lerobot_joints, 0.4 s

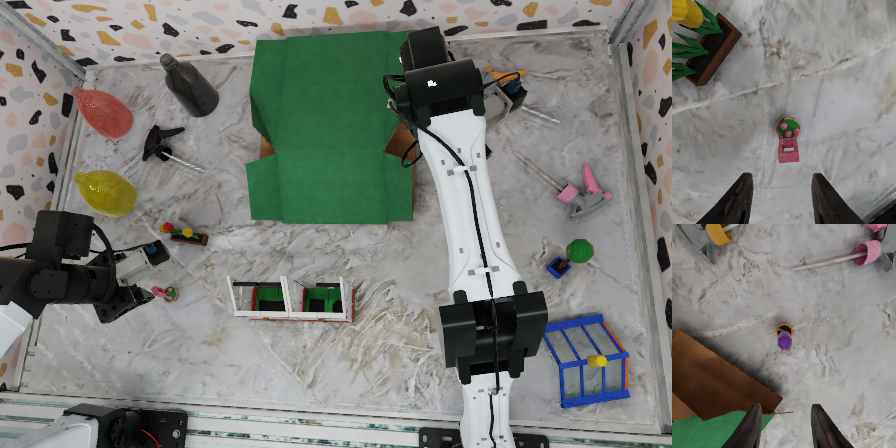R joints 10 127 131 -89 14 65, 441 -267 166, 14 -21 -97, -82 -57 0, 37. L joints -4 79 57 -61 6 52, 244 269 99, 11 -12 -99, -83 -55 -2, 41. Camera 146 -210 844, 27 18 -95, 4 -98 -17
{"right_j1.pos": 9.9, "right_j2.pos": 126.9, "right_j3.pos": 131.4, "right_j4.pos": -88.8, "right_j5.pos": 13.6, "right_j6.pos": 64.5, "right_grip.pos": 40, "left_j1.pos": -3.7, "left_j2.pos": 79.5, "left_j3.pos": 56.6, "left_j4.pos": -61.1, "left_j5.pos": 5.8, "left_j6.pos": 51.9, "left_grip.pos": 44}

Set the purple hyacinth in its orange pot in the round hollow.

{"right_j1.pos": 7.3, "right_j2.pos": 129.9, "right_j3.pos": 130.5, "right_j4.pos": -85.1, "right_j5.pos": 13.8, "right_j6.pos": 66.3, "right_grip.pos": 40, "left_j1.pos": -3.6, "left_j2.pos": 80.5, "left_j3.pos": 56.9, "left_j4.pos": -62.5, "left_j5.pos": 6.0, "left_j6.pos": 53.0, "left_grip.pos": 45}
